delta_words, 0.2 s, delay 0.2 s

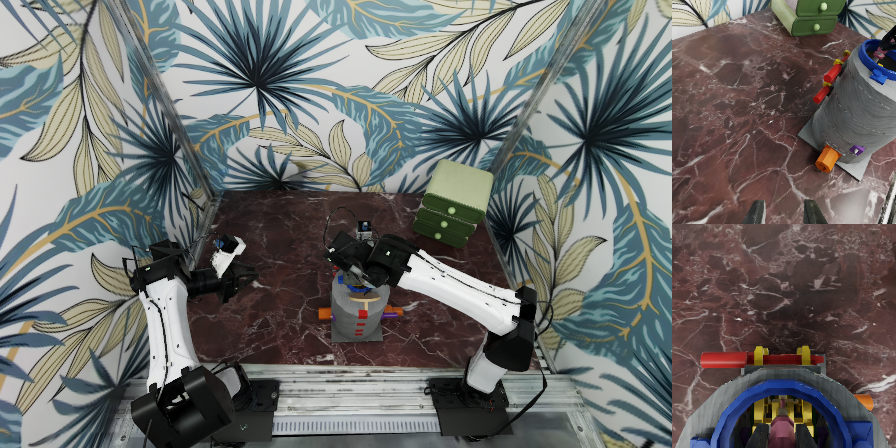R 77 646 354, -2 86 51, 100 1 2, 13. L -202 637 335, 73 50 46, 61 -19 -77, 20. Camera 890, 1 79 61, 100 -2 0

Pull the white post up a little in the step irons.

R right 1 up 13 ccw 1 close 3 L right 0 open 1
